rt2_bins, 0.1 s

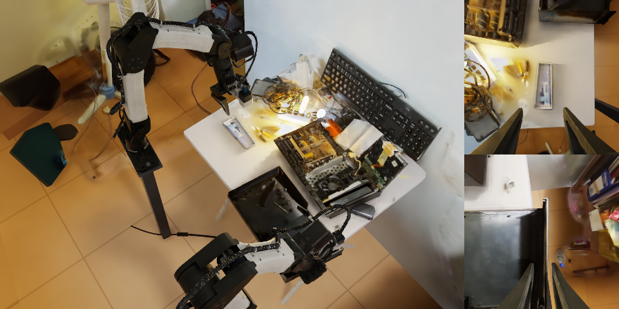R 260 -294 28, 45 -2 -89, -1 -100 2, 27. L 318 229 113, 8 -41 -91, -99 -9 -4, 61. Camera -123 -546 1129, 28 50 -82, 87 -49 -1

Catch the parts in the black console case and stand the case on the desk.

0 128 128 134 128 128 128 178 128 128 128 128 128 128 87
